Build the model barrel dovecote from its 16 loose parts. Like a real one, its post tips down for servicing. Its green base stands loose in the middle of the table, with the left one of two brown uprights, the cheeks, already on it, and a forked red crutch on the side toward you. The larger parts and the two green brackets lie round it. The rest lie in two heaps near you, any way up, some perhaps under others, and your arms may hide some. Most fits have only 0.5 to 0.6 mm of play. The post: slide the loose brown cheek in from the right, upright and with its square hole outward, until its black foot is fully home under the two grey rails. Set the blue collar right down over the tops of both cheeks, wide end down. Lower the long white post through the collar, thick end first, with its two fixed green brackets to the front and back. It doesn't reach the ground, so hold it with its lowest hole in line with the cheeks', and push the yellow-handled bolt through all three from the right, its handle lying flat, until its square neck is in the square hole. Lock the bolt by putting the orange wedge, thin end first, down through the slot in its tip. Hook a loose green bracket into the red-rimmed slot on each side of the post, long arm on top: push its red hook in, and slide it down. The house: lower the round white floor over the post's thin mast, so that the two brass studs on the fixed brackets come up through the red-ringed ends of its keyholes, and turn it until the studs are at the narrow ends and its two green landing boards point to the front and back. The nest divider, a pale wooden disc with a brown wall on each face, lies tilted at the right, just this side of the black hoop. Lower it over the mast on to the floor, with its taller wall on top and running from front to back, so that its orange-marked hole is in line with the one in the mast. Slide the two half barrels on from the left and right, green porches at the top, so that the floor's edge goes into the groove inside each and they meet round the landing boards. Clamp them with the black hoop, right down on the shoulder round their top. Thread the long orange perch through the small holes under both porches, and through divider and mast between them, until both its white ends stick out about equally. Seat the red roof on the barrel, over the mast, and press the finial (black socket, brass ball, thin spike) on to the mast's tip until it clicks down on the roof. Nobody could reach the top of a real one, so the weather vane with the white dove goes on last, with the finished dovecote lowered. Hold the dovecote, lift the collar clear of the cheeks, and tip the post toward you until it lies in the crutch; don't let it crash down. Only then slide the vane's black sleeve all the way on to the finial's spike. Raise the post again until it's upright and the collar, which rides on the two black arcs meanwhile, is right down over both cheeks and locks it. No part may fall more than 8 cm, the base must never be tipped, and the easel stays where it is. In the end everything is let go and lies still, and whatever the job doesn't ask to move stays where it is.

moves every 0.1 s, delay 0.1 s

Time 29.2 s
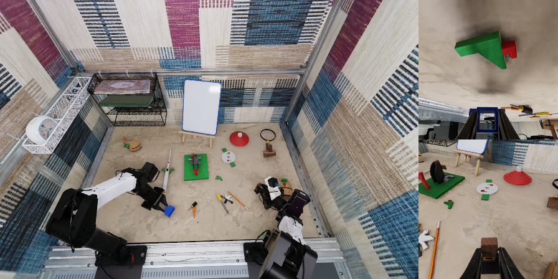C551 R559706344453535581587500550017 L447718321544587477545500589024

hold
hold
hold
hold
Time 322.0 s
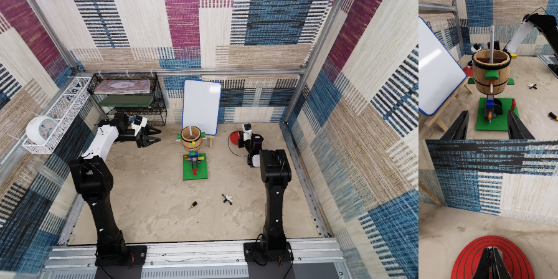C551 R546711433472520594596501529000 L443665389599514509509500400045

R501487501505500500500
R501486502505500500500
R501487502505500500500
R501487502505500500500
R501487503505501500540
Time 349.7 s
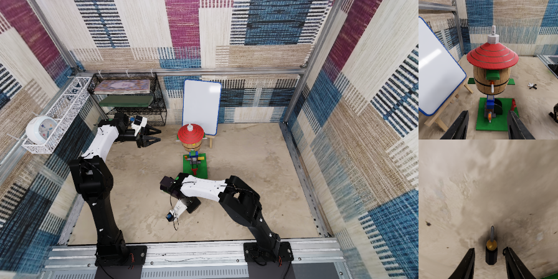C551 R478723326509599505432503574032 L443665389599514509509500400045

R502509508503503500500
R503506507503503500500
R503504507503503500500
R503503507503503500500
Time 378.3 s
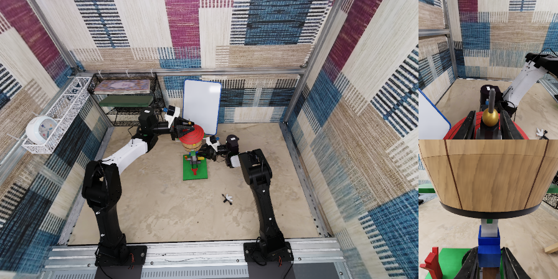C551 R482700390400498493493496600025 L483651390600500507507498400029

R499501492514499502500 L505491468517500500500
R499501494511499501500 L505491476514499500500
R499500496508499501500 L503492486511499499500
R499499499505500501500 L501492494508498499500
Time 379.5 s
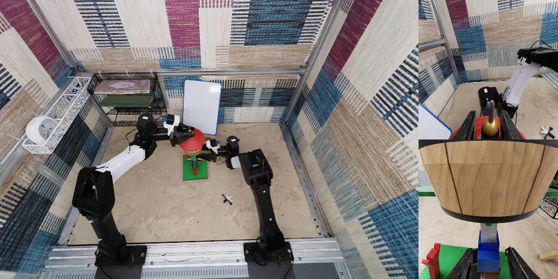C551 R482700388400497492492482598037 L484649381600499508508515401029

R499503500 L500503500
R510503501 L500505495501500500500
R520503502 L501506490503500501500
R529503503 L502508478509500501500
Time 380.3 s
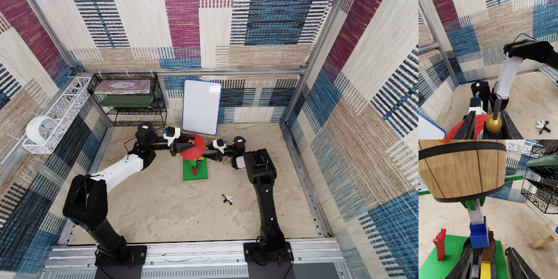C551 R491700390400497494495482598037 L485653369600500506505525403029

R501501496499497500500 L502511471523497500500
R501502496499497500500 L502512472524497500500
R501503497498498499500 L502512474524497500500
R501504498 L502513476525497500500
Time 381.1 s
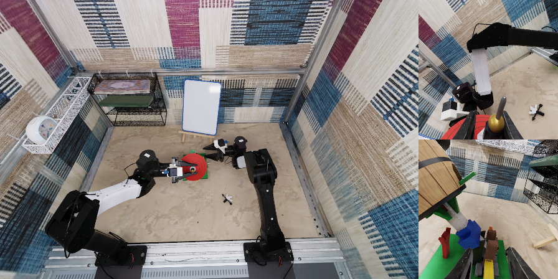C551 R492700389400497491492483598037 L487667344600502503501558418029

L501514482526496498500
L501514485525496497500
L501512489523496497500
L501502496520496496500
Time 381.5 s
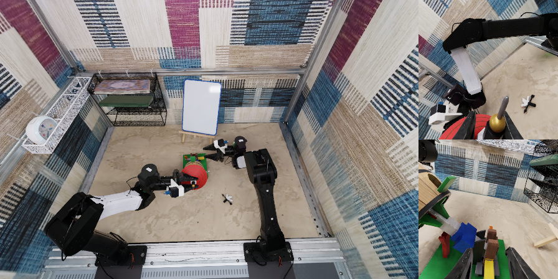C551 R492701389400498491492483598037 L488678335600504503499570429029

L502501498519497496500
L501501499517497496500
L501501500515498496500
L501501501513498496500
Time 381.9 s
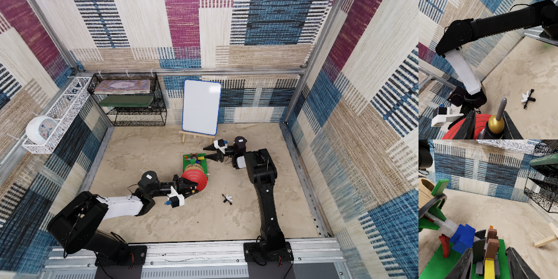C551 R492701388400498491492483598037 L488682332600504505500579438029

L502499502513498496500
L502498502512498496500
L501498502510498497500
L501501503509498497500
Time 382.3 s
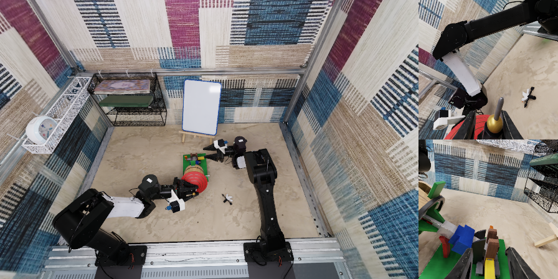C551 R492701388400498491492483598037 L488684330600502505501584445029

L501503503507498498500
L501505502506498498500
L501507501505499499500
L501506501503499499500
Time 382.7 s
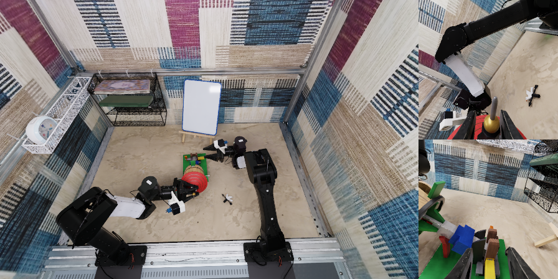C551 R492701388400498491492483598037 L488685330600500506503587451029

L501506501
L501506500
L501506500
L501506500
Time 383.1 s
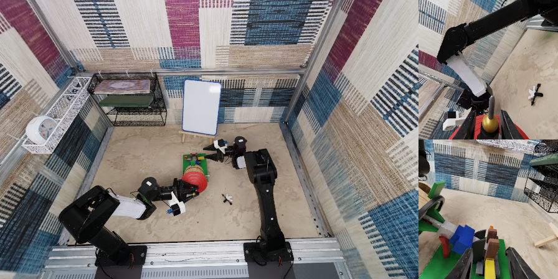C551 R492701388400498491492483598037 L488685331600499507504589454029

L501506500
L501505500
L500504499
L500502499
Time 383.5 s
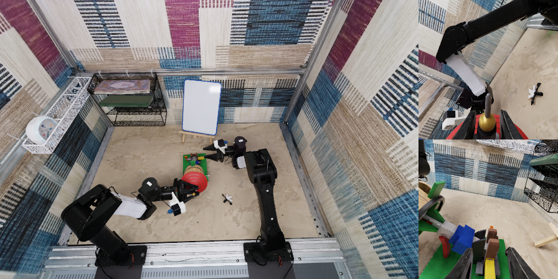C551 R492701388400498491492483598037 L488686331600499507504589454029

L500502499
L500502499
hold
hold
hold
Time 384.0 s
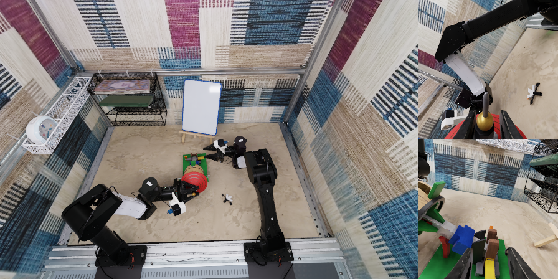C551 R492701388400498491492483598037 L488686331600499507504588453029

hold
R506502496494505498489 L500500500500500501513
R511503492488511496489 L500500500500500501513
R515504489483515495494 L490498498499500500508
R517504492482517494500 L480495496
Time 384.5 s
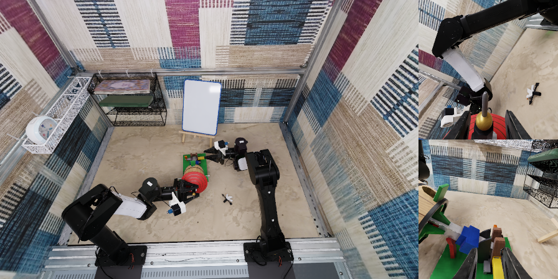C551 R493700385400499497497490599027 L488686331600500507504588453041

R519508494481518493500 L468494494
R518512493479519492500 L461493495
R518513492479519492500 L462495493
R518513491478518492500 L465497491500504500500
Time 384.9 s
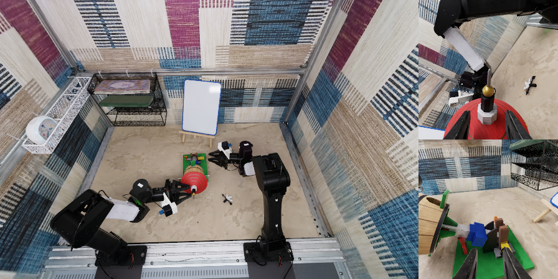C551 R499700381401506515515508599026 L478686331599500511505588452041

R519513491478518493500 L479496491501505500500
R520514491477518493500 L490497492500505500500
R520515490476519493500 L498499493500504500500
R520515489475519493500 L499500495
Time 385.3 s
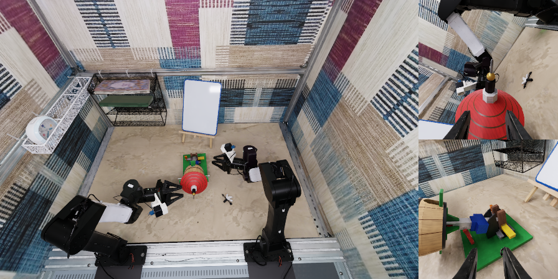C551 R505700377406517530534523591026 L471685330600499509505588453041

R520514488475519494500 L499500496
R520514488475519494500 L499499498
R520516487475519494500 L499499498
R520517486474519494500
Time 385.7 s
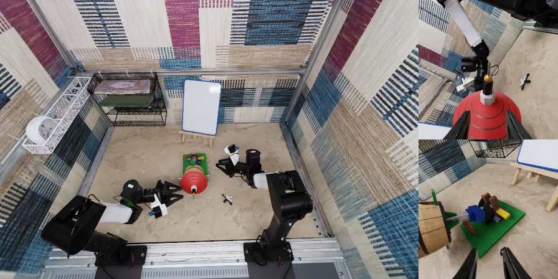C551 R510701373415530543552536578026 L471685328600499507504588452041

R519518484474519494500
R519519483473520493500
R518519482473520493500
R516519481473520493500
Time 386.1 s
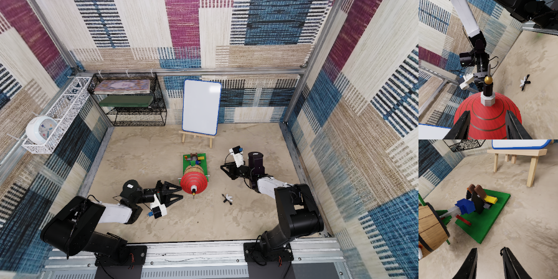C551 R517702369427544552568546557026 L471685328600499507504588453041

R514520479473519494500
R514521478473519494500
R513521478473519494500
R512518478473520494500
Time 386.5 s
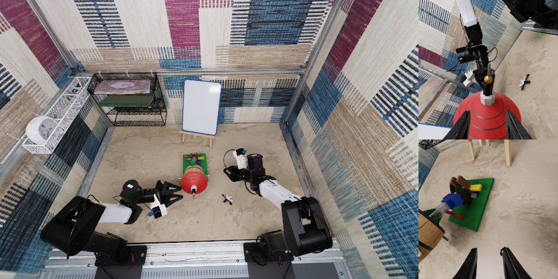C551 R521704364440559553579551533026 L471685328600499507504588453041

R510514479474520494500
R510509482476520494500
R508507483477520494500
R507507482477521493500
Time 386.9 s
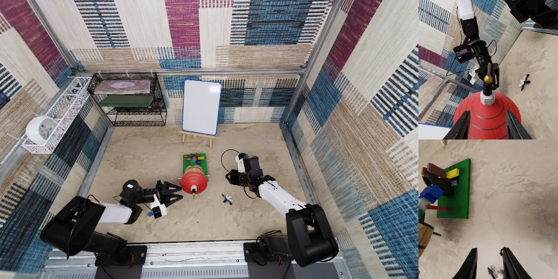C551 R524708358453574548586550506026 L471685328600499507504588453041

R505508480477521493500
R504507479477521493500
R504508479477522493500
R503509478476522493500
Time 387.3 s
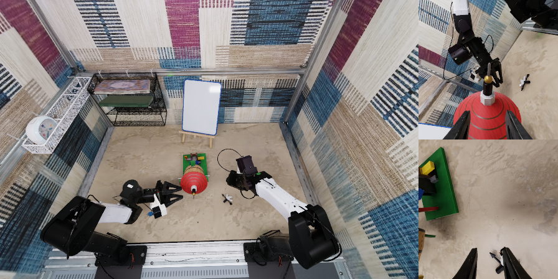C551 R524708352466585539588544481026 L471685328600499507504588453041

R501512477476522492500
R499513475475522491500
R498512474475522491500
R498511475476522491500
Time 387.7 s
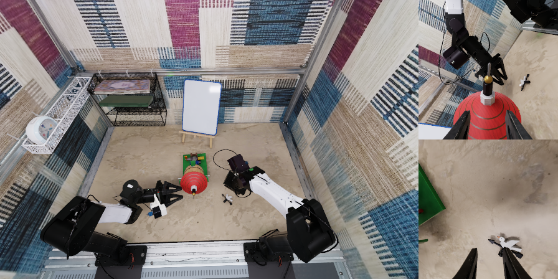C551 R523710346477594526584533457026 L471685328600499507504588453041

R501509480482517493500
R501508481483516493500
R501507482484514493500
R498506484485513493500
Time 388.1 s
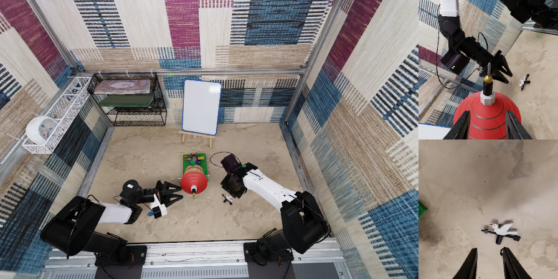C551 R522712341485598513577520440026 L471685328600499507504588453041

R499506487488510494500
R499506487488509494500
R499506488488508495500
R497506487487508495500
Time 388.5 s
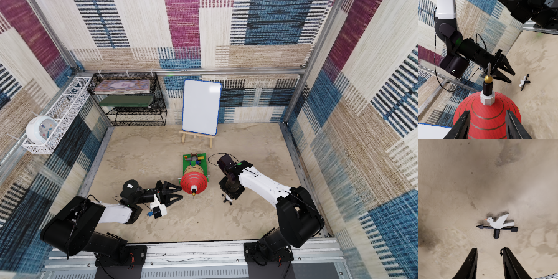C551 R520713338488599506572513432026 L471685328600499507504588453041

R497506486487508495500
R497505487488507496500
R498504489491505496500
R499503491493503497500
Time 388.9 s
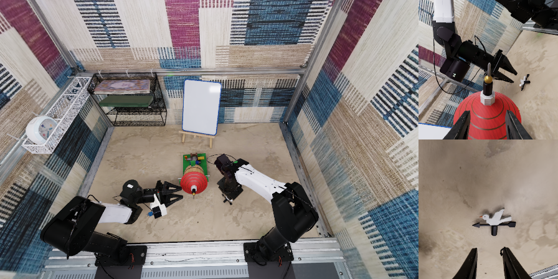C551 R520714337491600500567506426026 L471685328600499507504588453041

R499503492494501497500
R499503494494501498500
R500503494494501498500
R500502495495500498500
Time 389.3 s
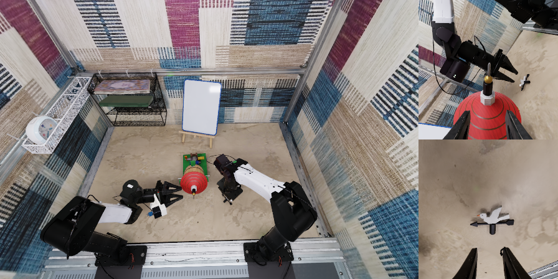C551 R519714336492600498566504425026 L471685328600499507504588453041

R500501495497500499500
R500500497
hold
hold
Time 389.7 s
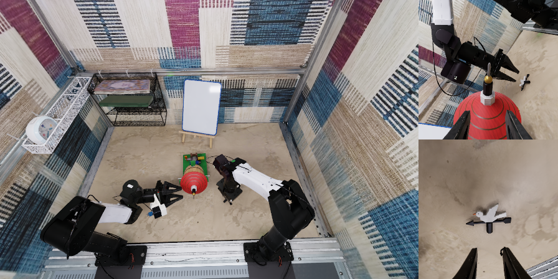C551 R519714334493600495566500425026 L471685328600499507504588453041

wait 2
R500504500
R500507500501499500500
R500510499502498500500
R500513499502498500500
R501515498503497500500
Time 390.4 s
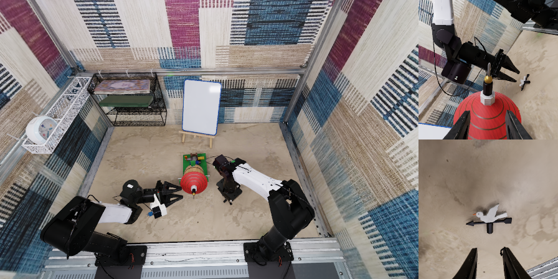C551 R519715334493600495566501425026 L471685328600499507504588453041

R501514500504497500500
R500516500503498500500
R500516502503498500500
R499518503503498500500
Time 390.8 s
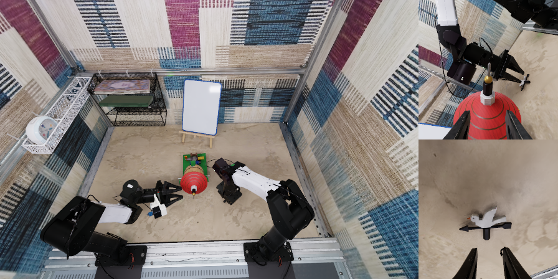C551 R519719333493600495567501426026 L471685328600499507504588453041

R500521502
R500520501
R500517501
R500514502
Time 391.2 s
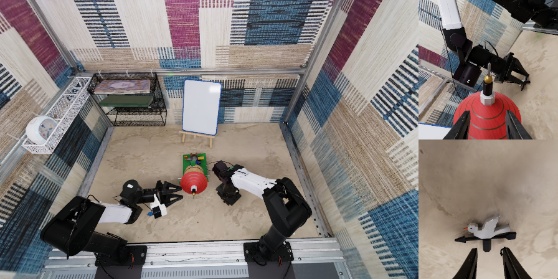C551 R519724333493600495567501426026 L471685328600499507504588453041

R500512502
R501509502
R502507501
R503506501
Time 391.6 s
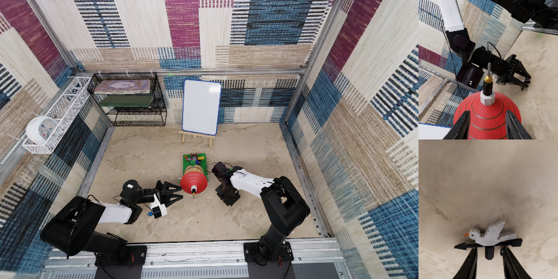C551 R518725333492600496568503426026 L471685328600499507504588453041

R503506500
R503505499501499499474
R503504500501499499474
R501504501502499499491
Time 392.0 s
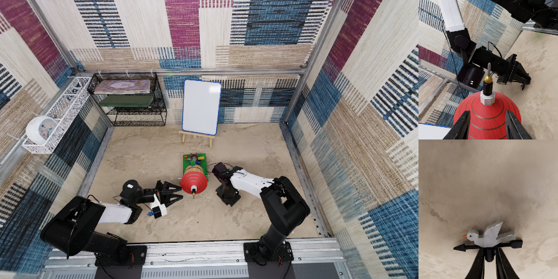C551 R519726333493600495568502426009 L471685328600499507504588453041

R501504502502499500492
R501504502502499500492
R501499502
R501494502
R501490502
R501485503
R501480503
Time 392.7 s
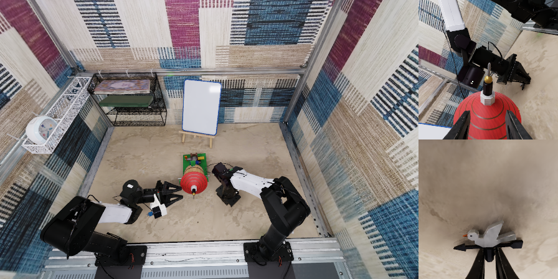C551 R519726333493600496568502427009 L471685328600499507504588453041

R500476504
R499478504
R500484503
R501488501
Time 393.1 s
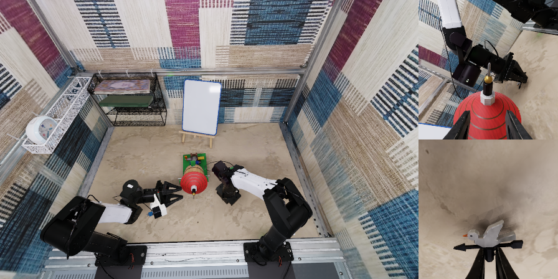C551 R519723333493600497568502427009 L471685328600499507504588453041

R501489502
R500489503
R500489503
R499491503
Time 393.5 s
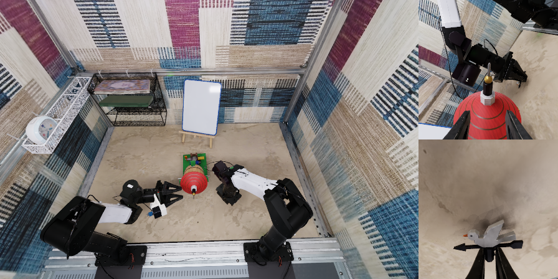C551 R519722333493600496568502427009 L471685328600499507504588453041

R500494503
R500498501
hold
hold
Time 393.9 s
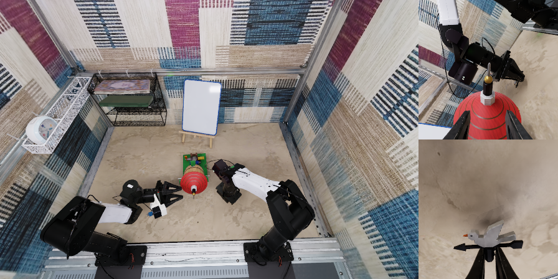C551 R519720333493600498569503427009 L471685328600499507504588453041

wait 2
R500497504505494501492
R500493507511488502492
R499490510515483503492
R498491510517480503492
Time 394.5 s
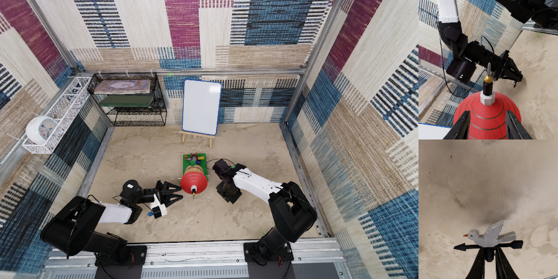C551 R519718335491600503573508432009 L471685328600499507504588453041

R497494510517477503492
R496496511518476503492
R494495512519476503492
R493493513519477504492
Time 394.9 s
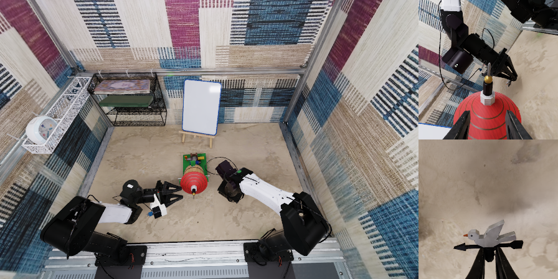C551 R519714337486598517584520450009 L471685328600499507504588453041

R491492513519477504492
R491491513519477504492
R490490512520477504492
R490489512520477505492
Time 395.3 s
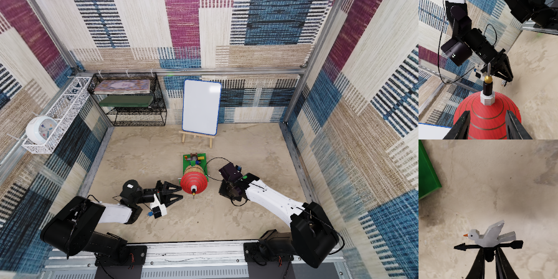C551 R518711339478593529592530474009 L471685328600499507504588453041

R489488510520476505492
R487487510520476506492
R486486508520476506492
R485485506519476507492
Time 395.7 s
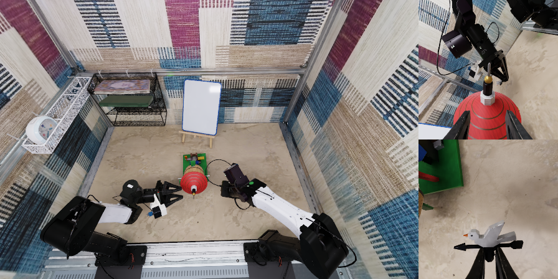C551 R517707341469586540594534500009 L471685328600499507504588453041

R485484505519476507492
R485483504520476507492
R484483501520475507492
R484481499520474507492
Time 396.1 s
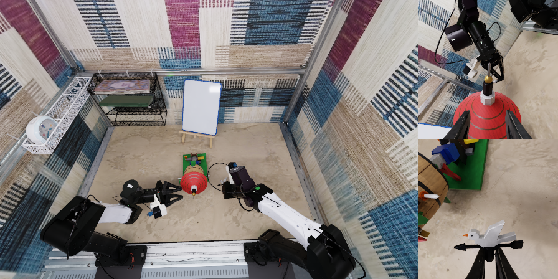C551 R516703341457578546590535525009 L471685328600499507504588453041

R484480497520474508492
R484480495521474508492
R483480492521473508492
R483479491521473508492
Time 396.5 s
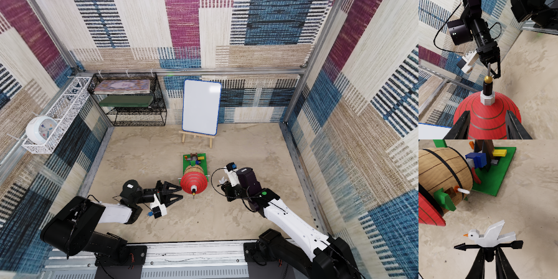C551 R514698340444568548581532550009 L471685328600499507504588453041

R484479489521473508492
R484479487522473507492
R484480485522473507492
R485480484522474507492
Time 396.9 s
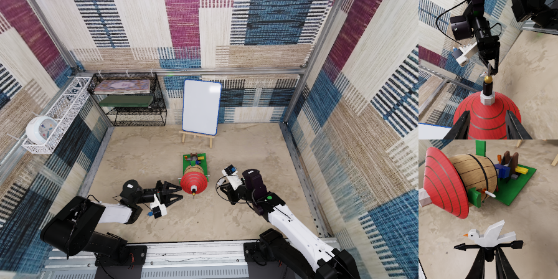C551 R512693337432557545567523571009 L471685328600499507504588453041

R486481483522474507492
R486481482523475507492
R485482480523475508492
R485483479523475508492
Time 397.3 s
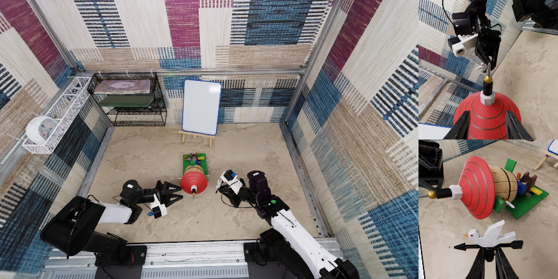C551 R510688333421547540549510586009 L471685328600499507504588453041

R485483479524476508492
R485483479524476507492
R485484479525477507492
R485484478525478507492
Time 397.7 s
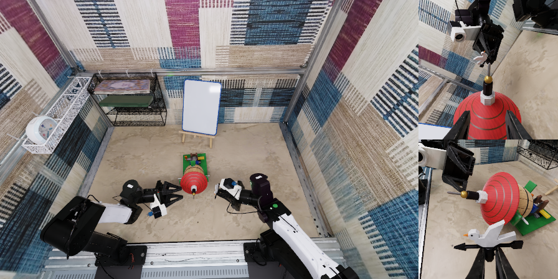C551 R507685327413537532532493595009 L471685328600499507504588453041

R484486478525479508492
R483486477526479508492
R481487478527480508492
R481487479527481509492
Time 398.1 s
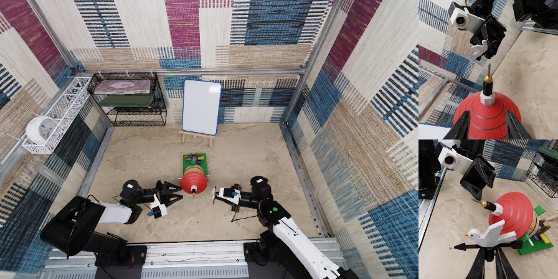C551 R504682322407527524516473595009 L471685328600499507504588453041

R480487481528482509492
R479486482529484510492
R477486484530485510492
R476488486529487510492
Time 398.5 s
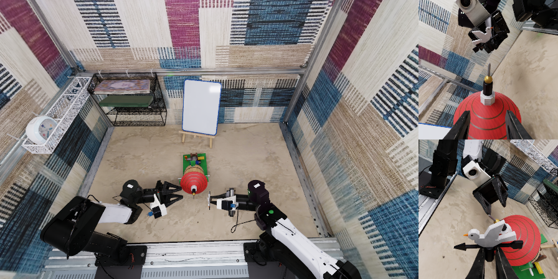C551 R498680317403518514504451587009 L471685328600499507504588453041

R476487490530489511492
R476485491531490512492
R478485492530491512492
R480485492529492512492
